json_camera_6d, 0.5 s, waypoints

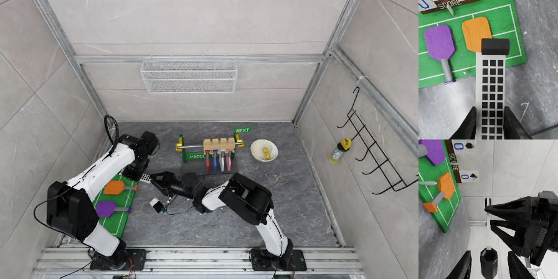R -231 168 821, -95 -23 21, -1 -64 -76, 43. L -315 147 830, -39 49 78, 29 -74 60, 30. Camera 890, 0 -64 -77
{"right": {"position": [-0.231, 0.168, 0.821], "rotation": [-0.315, 0.728, -0.609, -0.013, -0.645, -0.764], "gripper": 0.043}, "left": {"position": [-0.315, 0.147, 0.830], "rotation": [-0.875, -0.461, -0.145, 0.291, -0.742, 0.604], "gripper": 0.030}}

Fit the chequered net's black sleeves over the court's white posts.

{"right": {"position": [-0.230, 0.168, 0.821], "rotation": [-0.316, 0.730, -0.606, -0.015, -0.643, -0.766], "gripper": 0.000}, "left": {"position": [-0.315, 0.147, 0.830], "rotation": [-0.875, -0.462, -0.145, 0.291, -0.741, 0.605], "gripper": 0.000}}
